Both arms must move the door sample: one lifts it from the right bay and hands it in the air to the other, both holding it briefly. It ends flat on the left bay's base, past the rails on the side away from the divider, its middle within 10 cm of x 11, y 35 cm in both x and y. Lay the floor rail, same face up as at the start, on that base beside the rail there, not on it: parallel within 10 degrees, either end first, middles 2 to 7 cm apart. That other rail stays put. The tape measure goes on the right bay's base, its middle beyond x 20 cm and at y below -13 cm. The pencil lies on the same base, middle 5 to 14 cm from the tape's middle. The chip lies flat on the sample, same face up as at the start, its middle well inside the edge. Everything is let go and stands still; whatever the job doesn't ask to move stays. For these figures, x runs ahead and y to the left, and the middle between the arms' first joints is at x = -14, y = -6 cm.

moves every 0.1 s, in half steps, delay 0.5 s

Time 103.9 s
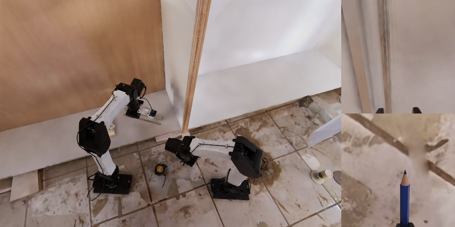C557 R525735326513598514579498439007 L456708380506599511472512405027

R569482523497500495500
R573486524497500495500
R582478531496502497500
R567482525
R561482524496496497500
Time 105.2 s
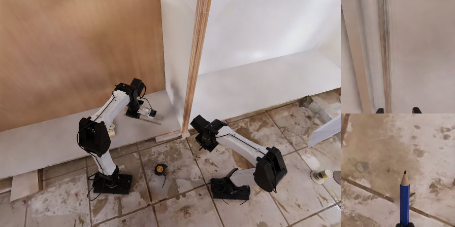C557 R549719342507599516569507428007 L456708380506599511472512405027

R514498565495494495500
R512494587496496497500
R513498569
R508504566499496496500
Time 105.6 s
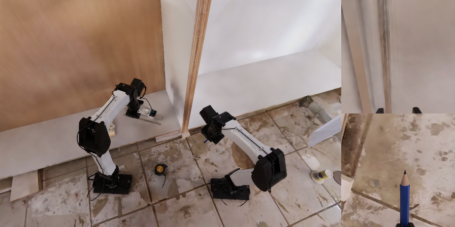C557 R555714351505598517566510426007 L456708380506599511472512405027

R501508571497496495500
R499510593497498493500
R504516576497498493500
R505522570495498491500
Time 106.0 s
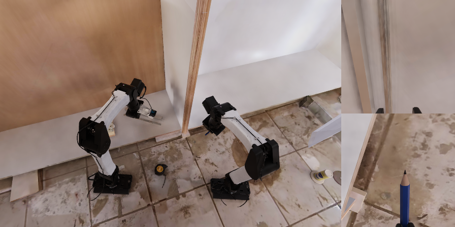C557 R557712361506599516566508425007 L456708380506599511472512405027

R503526571495496491500
R500528591496498489500
R507530570498498489500
R509540560496498489500
